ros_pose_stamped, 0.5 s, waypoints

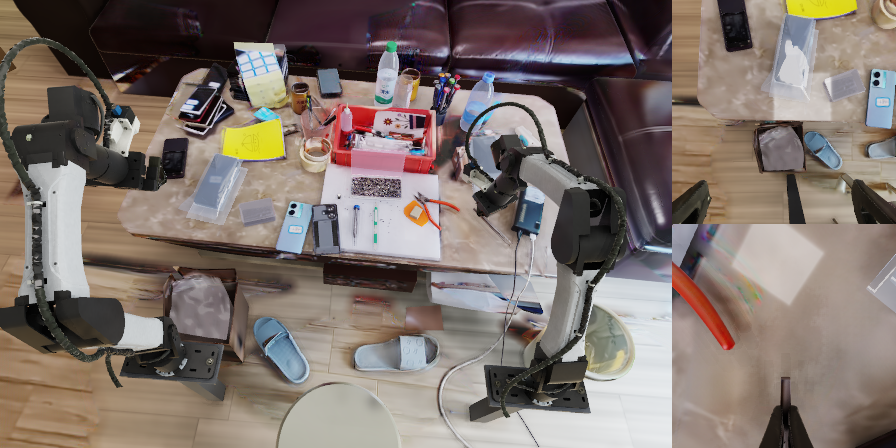R 436 -325 42, 10 11 -99, 55 -83 -4, 6. L 273 445 318, 48 -1 -88, -1 -100 1, 93. Camera -198 31 944, 53 3 -85, 7 -100 1
right_pose: {position: {x: 0.4362, y: -0.3250, z: 0.0418}, orientation: {x: -0.955, y: -0.286, z: -0.062, w: 0.038}}
right_gripper: {position: 0.0056}
left_pose: {position: {x: 0.2729, y: 0.4446, z: 0.3178}, orientation: {x: 0.969, y: -0.004, z: 0.247, w: 0.005}}
left_gripper: {position: 0.0932}

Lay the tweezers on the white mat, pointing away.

right_pose: {position: {x: 0.4467, y: -0.3263, z: 0.0768}, orientation: {x: -0.955, y: -0.277, z: -0.098, w: 0.031}}
right_gripper: {position: 0.0000}
left_pose: {position: {x: 0.2730, y: 0.4446, z: 0.3180}, orientation: {x: 0.969, y: -0.004, z: 0.247, w: 0.005}}
